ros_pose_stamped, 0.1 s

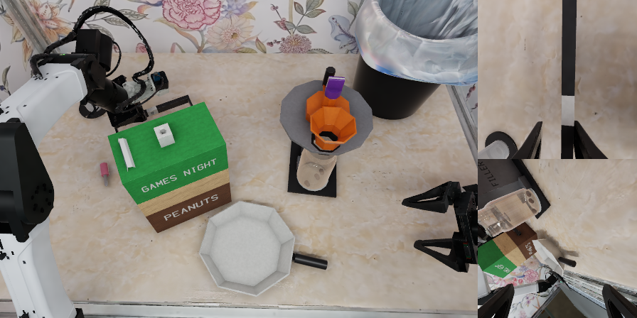R 217 -302 121, 28 73 -62, -61 -37 -70, 92. L 501 264 78, 36 -21 -91, -87 -42 -25, 33. Camera 3 -1 710, 51 3 -86, 3 -100 -2
right_pose: {position: {x: 0.2172, y: -0.3021, z: 0.1214}, orientation: {x: -0.827, y: 0.357, z: 0.021, w: 0.435}}
right_gripper: {position: 0.0923}
left_pose: {position: {x: 0.5007, y: 0.2641, z: 0.0784}, orientation: {x: -0.816, y: 0.539, z: -0.210, w: 0.013}}
left_gripper: {position: 0.0331}

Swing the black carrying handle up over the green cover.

right_pose: {position: {x: 0.2172, y: -0.3020, z: 0.1214}, orientation: {x: -0.826, y: 0.357, z: 0.022, w: 0.435}}
right_gripper: {position: 0.0931}
left_pose: {position: {x: 0.4946, y: 0.2642, z: 0.0690}, orientation: {x: -0.819, y: 0.539, z: -0.200, w: 0.006}}
left_gripper: {position: 0.0275}
